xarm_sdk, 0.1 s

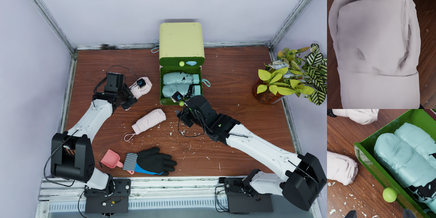R 311 -28 164, 59 39 -70, 70 -69 20, 50. L 404 209 93, 48 -22 -85, -78 -55 -29, 49. Camera 15 45 927, 35 1 -93, -1 -100 -2
right.set_servo_cartesian([311.1, -27.5, 163.5, 164.0, -43.1, 56.3])
right.set_gripper_position(482)
left.set_servo_cartesian([404.2, 209.3, 93.3, -161.1, -25.8, -63.1])
left.set_gripper_position(471)

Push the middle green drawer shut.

right.set_servo_cartesian([320.3, -26.8, 159.8, 159.1, -57.4, 41.0])
right.set_gripper_position(465)
left.set_servo_cartesian([422.1, 191.4, 121.5, -153.3, -24.9, -90.0])
left.set_gripper_position(172)
